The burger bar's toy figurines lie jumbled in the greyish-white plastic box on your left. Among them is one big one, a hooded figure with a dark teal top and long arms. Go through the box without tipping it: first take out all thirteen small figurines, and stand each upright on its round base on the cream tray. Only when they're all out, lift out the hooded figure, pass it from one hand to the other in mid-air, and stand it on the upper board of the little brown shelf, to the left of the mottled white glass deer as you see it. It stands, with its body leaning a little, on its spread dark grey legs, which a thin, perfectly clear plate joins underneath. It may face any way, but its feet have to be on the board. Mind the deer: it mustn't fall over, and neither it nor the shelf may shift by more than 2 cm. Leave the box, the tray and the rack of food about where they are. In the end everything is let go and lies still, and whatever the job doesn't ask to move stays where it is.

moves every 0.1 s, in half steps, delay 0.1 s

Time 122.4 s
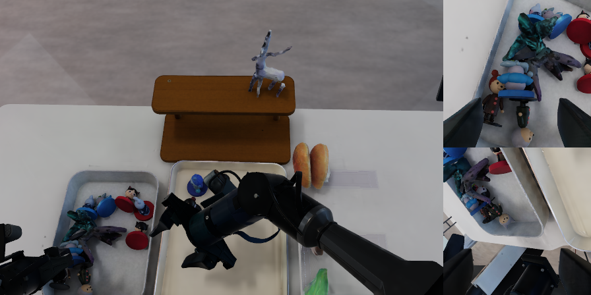C558 R468678312430571492564556447068 L415688311509583555594475522058

L509516486492502496500
L507514486494502496500
L507512488494502496500
L507512488494502496500
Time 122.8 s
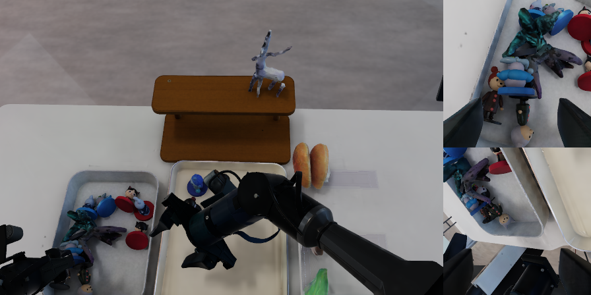C558 R468678312430571492564556447068 L416689310510583554594475523058

L507512488494502496500
L505510490494500498500
L504506494
L500502496
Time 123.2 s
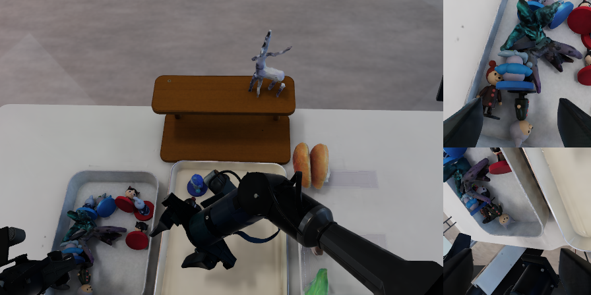C558 R468678312430571492564556447068 L416690309511584553594474523058

hold
hold
hold
hold
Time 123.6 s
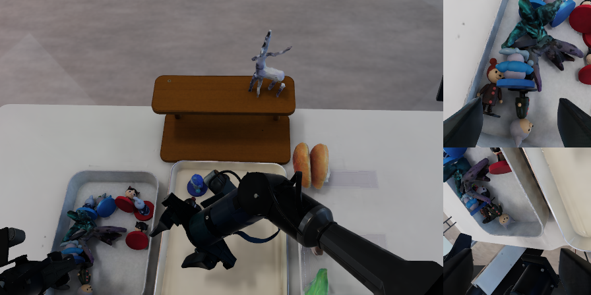C558 R468678312430571492564556447068 L416690309511585552594474523058

hold
hold
L502498502498494496465
L502496502496486490465
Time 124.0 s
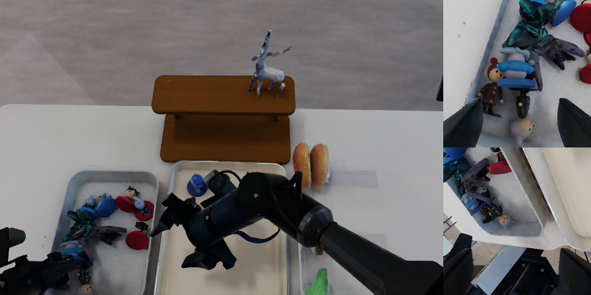C558 R468678312430571492564556447068 L416690309511585551594474524051

L502492504493474484479
L502488508491466482500
L502486510491462480500
L502486510491460480500
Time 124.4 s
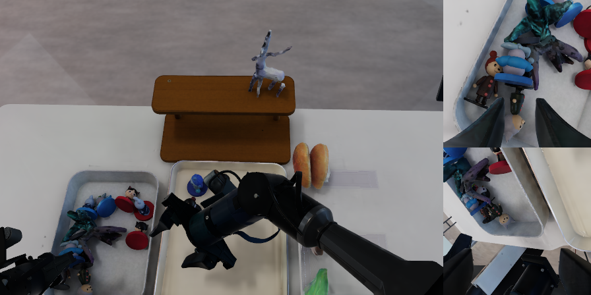C558 R468678312430571492564556447068 L417690309511587549587468538024

L502486510491458480500
L502486510491458482500
L502486510491456482500
L502484510491456484500
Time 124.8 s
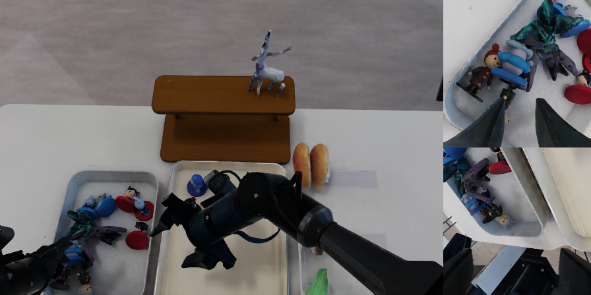C558 R468678312430571492564556447068 L418688309510588546572462558024

L500484508491456484500
L500486508493456484500
L500486508493456486500
L502486510493456486500
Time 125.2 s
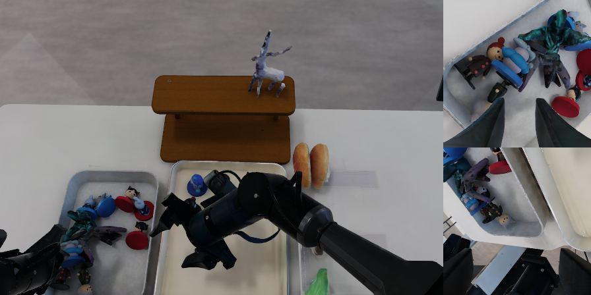C558 R468678312430571492564556447068 L419687310507590543551460576024

L502484510495454486500
L502484510495454486500
L502486510497454488500
L500486510497454488500
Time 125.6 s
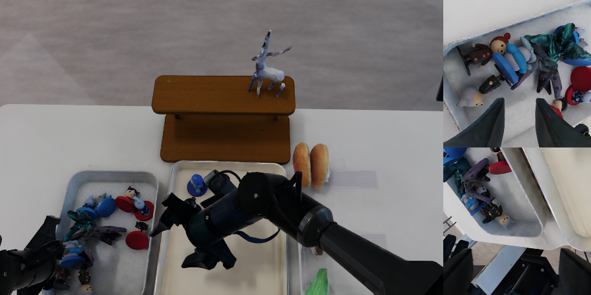C558 R468678312430571492564556447068 L420685311504591540527460588024

L500486510500454490500
L500486510500454490500
L500490508500456490500
L498492506498458490500
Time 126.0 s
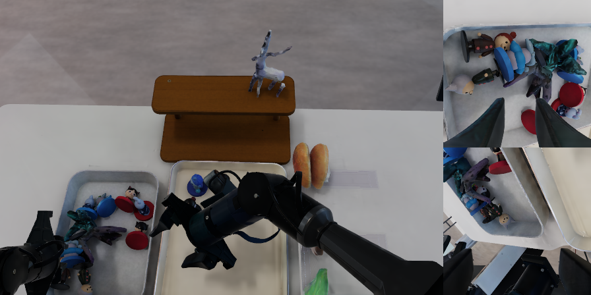C558 R468678312430571492564556447068 L420684312500592539501461592024

L496500502496472494500
L494506498496482498500
L494510496494490500500
L494512496494494500500
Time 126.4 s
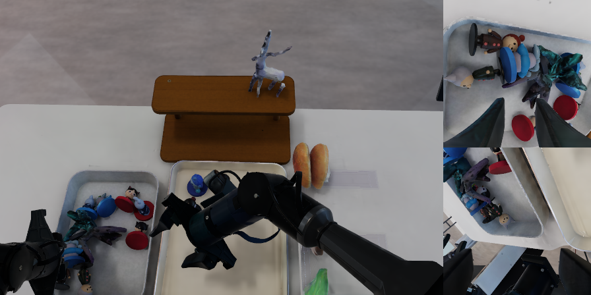C558 R468678312430571492564556447068 L420685311497593536485464592024

L494514494494496502500
L492514494492496502500
L494512494494498502500
L496506496
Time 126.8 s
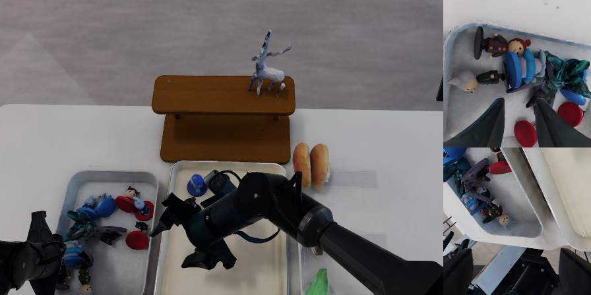C558 R468678312430571492564556447068 L419686311496594533483467593024

L496504498
L496504498
L496502498
L496502496
L498502498
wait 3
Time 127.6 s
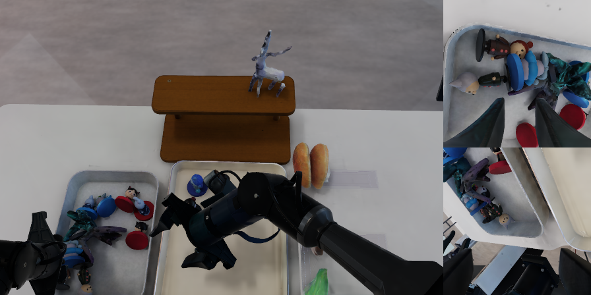C558 R468678312430571492564556447068 L419687311495595532483467593024

hold
L498518506504498500500
L495536510506498500500
L495554520508498500500
L495558528512498499500
L495550530512498499500
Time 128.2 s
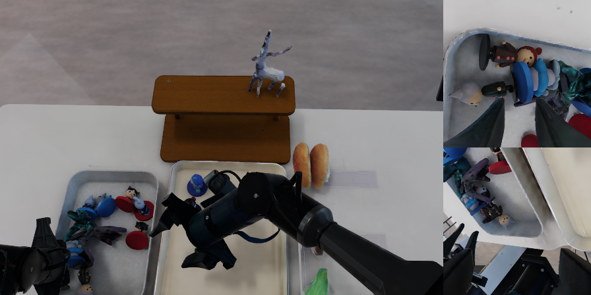C558 R468678312430571492564556447068 L418694311494595532483468593024

L495540530510498500500
L497524524508498500500
L499514520506500500500
L501506512
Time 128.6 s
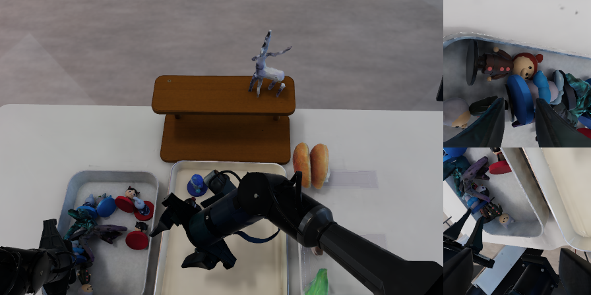C558 R468678312430571492564556447068 L417701314494594534482465592024

L500500510
L500498508504500500477
L500498508504500500477
L500496508504500500491
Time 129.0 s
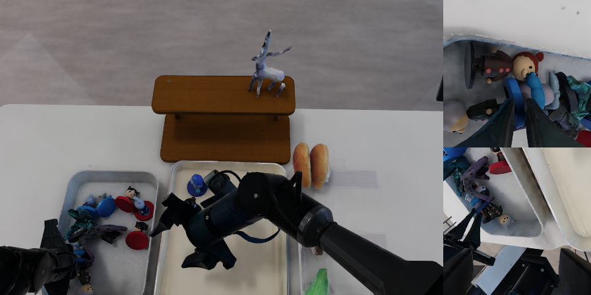C558 R468678312430571492564556447068 L417702314494594534482465592009

L500496508504500500494
L500498508504500500494
L500498506504500500494
R504490506494498500500 L500486506
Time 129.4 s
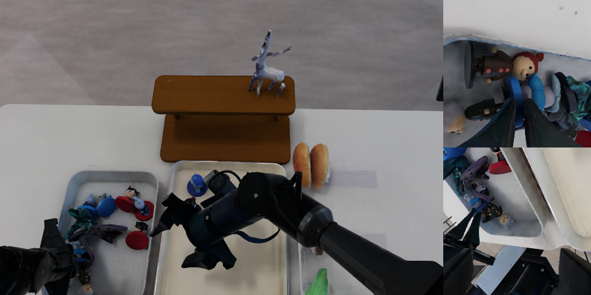C558 R468678312430571492564556447068 L417702315494594535482465592007

R509480512488496501500 L500476504
R509478514482492499500 L500452502
R511480513478492497500 L500432502
R504498504482492495500 L506420500502502498494
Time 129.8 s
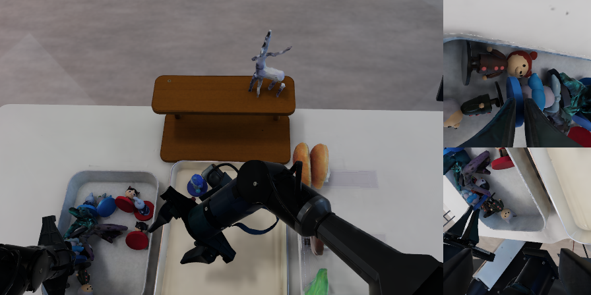C558 R468676314430570486565553446068 L417698316493593536483463591007

R500514496486494495500 L510418496502506498494
R500518494492496494500 L526438491504518500494
R500516496 L541456488506528502494
R502506500 L556474489508538502494
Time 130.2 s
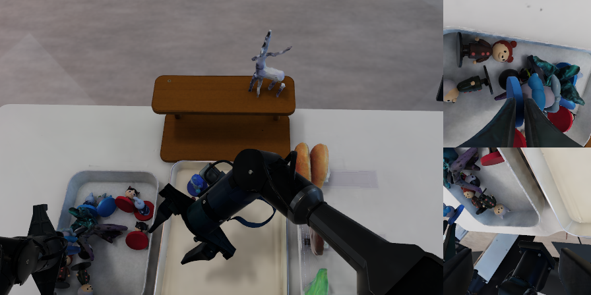C558 R468678313433571478568547444068 L419687316494592539488461591007

L562480489510544503494
L564486489510546503494
L564488489512548503494
L564488491514548503494
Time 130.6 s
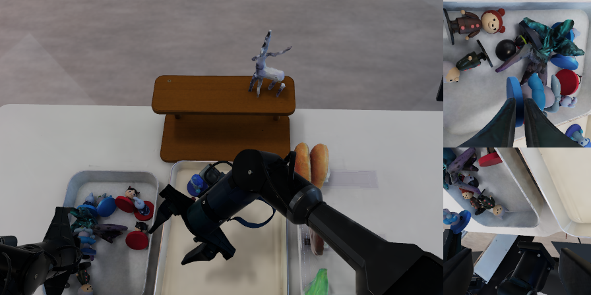C558 R468678313433571478568547444068 L428685314502590543510457590007

L566488493516548501494
L568486493516548501494
L568486493514548501494
L570486491514548503494
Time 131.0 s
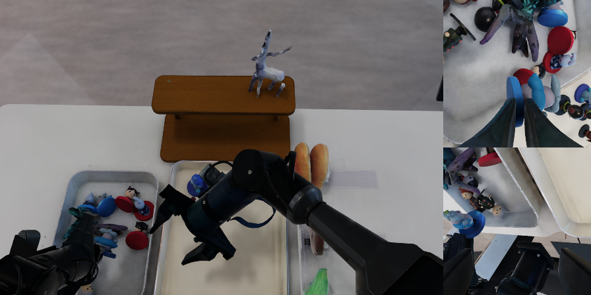C558 R468678313433571478568547444068 L437684313512587548535451580007

L570486491514548503494
L568486491514546501494
L562486491514542501494
L550488492512532501494
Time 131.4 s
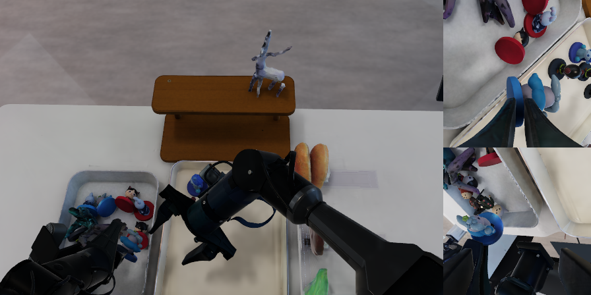C558 R468678313433571478568547444068 L448682312522584550555447565007

L544490492510526502494
L538492494508524500494
L532494496506522502494
L528496497506520502494
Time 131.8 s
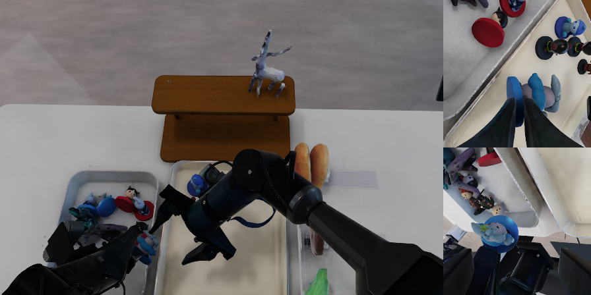C558 R468678313433571478568547444068 L454681311529582550564445553007

L526496495504516500494
L522494497504512500494
L524494497502512500494
L524494497504512500494
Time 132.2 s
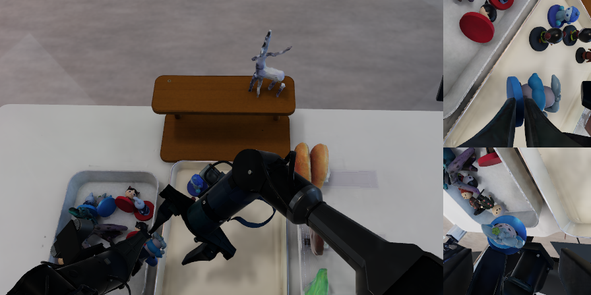C558 R468678313433571478568547444068 L457681310531581549569445547007

L524490499504512498494
L518488501504508498494
L512490501504506498494
L512490501
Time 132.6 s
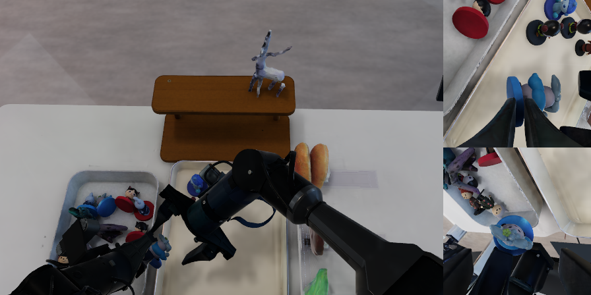C558 R468678313433571478568547444068 L458682310533581549571445544007

L510490502
L510492500
L508492500
L506494502
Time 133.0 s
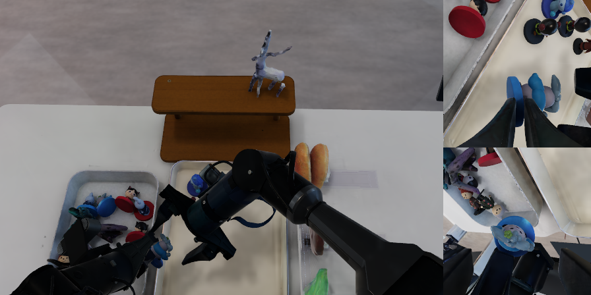C558 R468678313433571478568547444068 L459681310534581549572445542007

L504494502
hold
hold
hold
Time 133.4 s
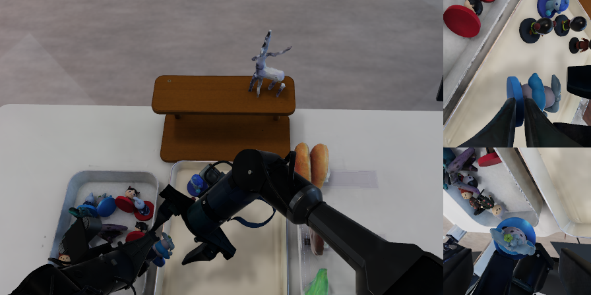C558 R468678313433571478568547444068 L460680310534580549571444542007

hold
R490510497494508498500
R480518493488516495500
R467530488486522493500
R459540484486522493500
R461540490492516496500
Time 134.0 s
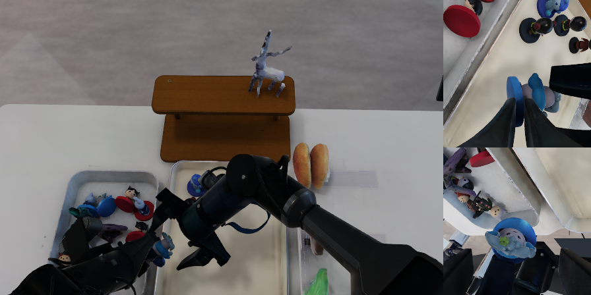C558 R465680312434572478566541437068 L460680310534580549571444542007

R468538494498508498500
R478528497
R484518497
R490510498
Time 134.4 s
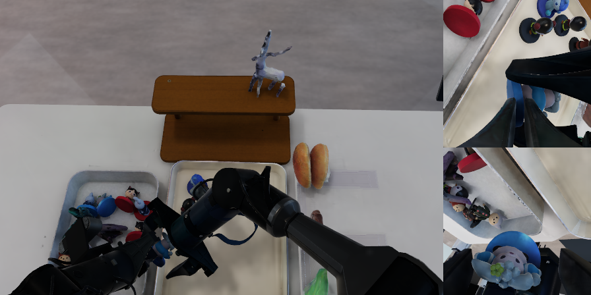C558 R461686310435573479564538433068 L460680310534580549571444542007

R492506498
R494506498
R494506500
R494506498
R494504498
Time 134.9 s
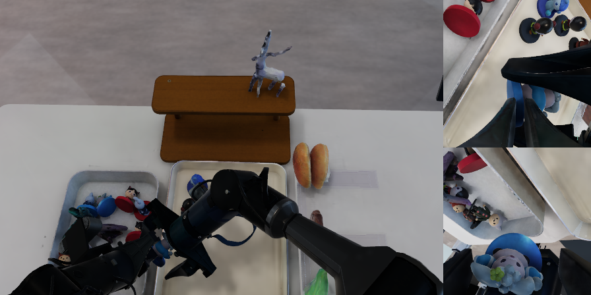C558 R461686310434573479564538433068 L460680310534580549571444542007

R496504498500502500460
R498502500500502500460
R498502500500502500460
R502502498498500500460
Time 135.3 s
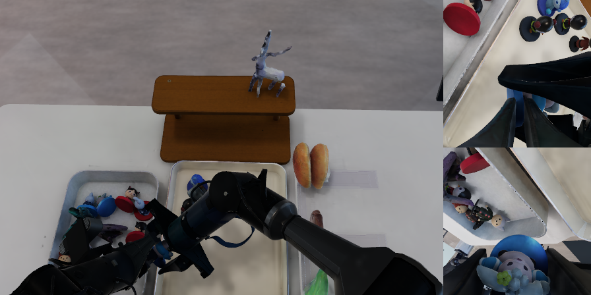C558 R460686310434572480563539433045 L460680310535580549571444542007

R502502498498500500460
R502502498498500500460
L498500502500498500514
L500500502500500500514
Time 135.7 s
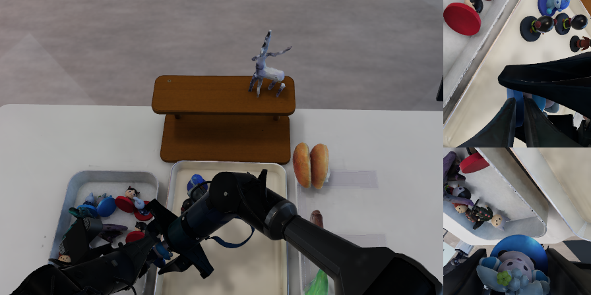C558 R460686310433572480562539432045 L460681310535580549571444542008

L500500502500500500510
hold
R500496502
R500496502
R500498504 L496492496
R500500504 L492484490
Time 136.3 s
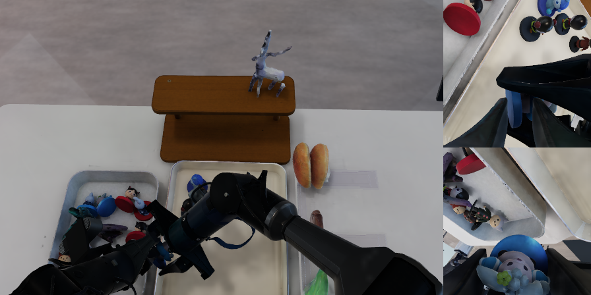C558 R460687310434572480562538432045 L460680310535580549571444542019

R502506508504498498490 L481472481498498500500
R504510510506498498490 L473464473496494502500
R509514516516492491490 L459478476490486504500
R511516519525488485490 L447496481484476507500
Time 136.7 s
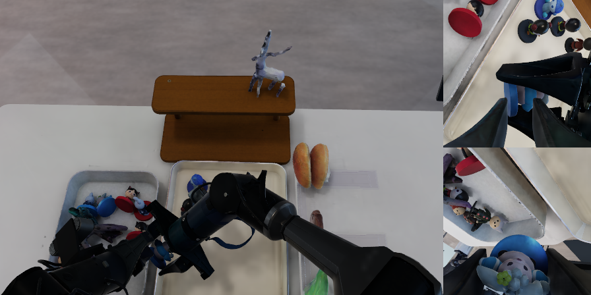C558 R460688310434573480563538432045 L458675308534580549571443543019

R515516523535484478490 L439514489481470511500
R515514525539482476490 L436522493479466513500
R513512523541480474490 L434526497479464513500
R513514523541480472490 L436530497477462513500
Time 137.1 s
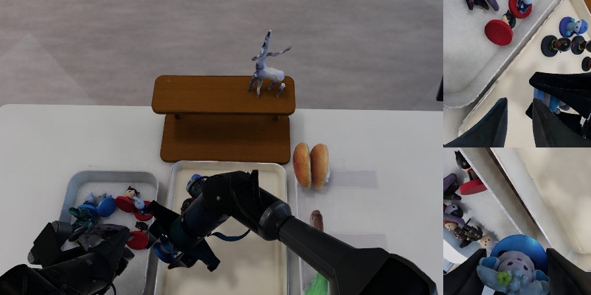C558 R463691314444582488573541445045 L449676307523585547564450558019

R513514523541482472490 L438530497477462513500
R513514523541482472490 L438530495475462515500
R515512525541482472490 L438530495475464515500
R513510527541482472490 L440528495475464515500
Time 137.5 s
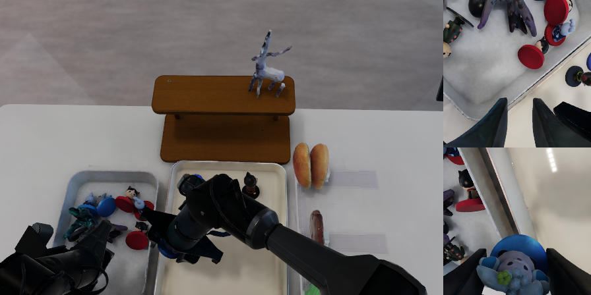C558 R465694317458591500584539462045 L440679308509591541553460575019

R513510529541482472490 L442528493475464517500
R511508529541482470490 L442526493473462517500
R511508529541482470490 L441526491473462517500
R511508529541482470490 L441526491473464517500
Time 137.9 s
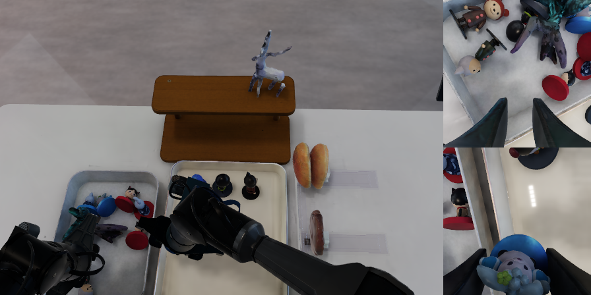C558 R468697320472595516593531479045 L432683309495595530539474588019

R513506529541480470490 L443524491475464517500
R513506529541480470490 L443524489473464517500
R513508529539480470490 L447524487473466517500
R513508527537482470490 L453524482475470515500
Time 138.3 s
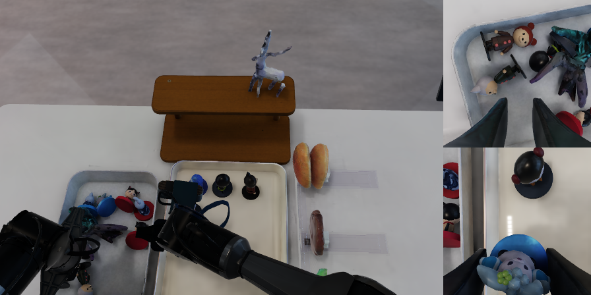C558 R470698324485593532598517495045 L424687310484597517522487597019

R507506520527486479490 L465518484481480511500
R505508516521490485490 L475516481484486509500
R503512514517492489490 L481514479484492507500
R501514512515492489490 L483514477484492507500
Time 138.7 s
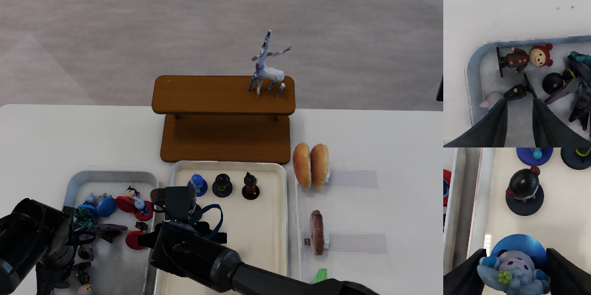C558 R472701327494590543600505504045 L419690310479597507512495599019

R498514510514492491490 L483516477486494507500
R496508508510492496490 L487512479488496507500
R494508506508494498490 L487510479488496507500
R492508506506496500490 L487512479488496507500
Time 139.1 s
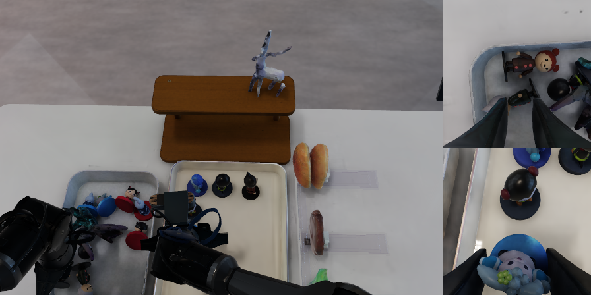C558 R473704328497588547600500507045 L418691309478597504510498599019

R494510506506496500490 L487512477488496507500
R494508504506496500490 L489510477488496505500
R494502504506496500490 L491510476490496504500
R494498504 L491508478490498504500
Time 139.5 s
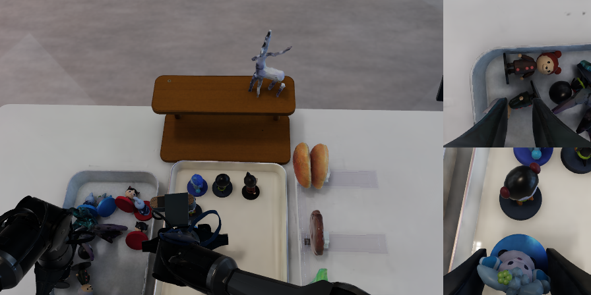C558 R473706328497588548600500507045 L418692309477597503509499600019

R494496502 L491508478490498504500
R494496502 L491508478490498504500
R494494502 L493508478490498504500
R494494502 L493506482492498504500
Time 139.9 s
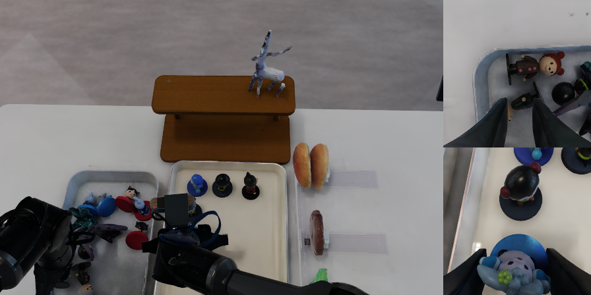C558 R473706328497587549600499507045 L417692308477597501509501600019

R496496502 L496504490494498502500
L498502496
hold
hold
